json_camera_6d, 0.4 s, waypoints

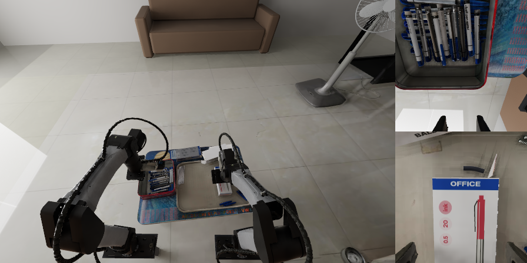R 128 235 806, -5 35 94, 99 -8 8, 86. L -250 199 697, -1 65 76, 16 75 -64, 30. Camera 824, 1 -64 -76
{"right": {"position": [0.128, 0.235, 0.806], "rotation": [-0.100, -0.933, 0.345, 0.994, -0.076, 0.083], "gripper": 0.086}, "left": {"position": [-0.250, 0.199, 0.697], "rotation": [0.987, -0.118, 0.110, 0.161, 0.747, -0.644], "gripper": 0.030}}

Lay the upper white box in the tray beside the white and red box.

{"right": {"position": [0.119, 0.188, 0.788], "rotation": [0.169, -0.919, 0.357, 0.985, 0.142, -0.102], "gripper": 0.086}, "left": {"position": [-0.251, 0.199, 0.697], "rotation": [0.987, -0.119, 0.111, 0.163, 0.747, -0.645], "gripper": 0.030}}
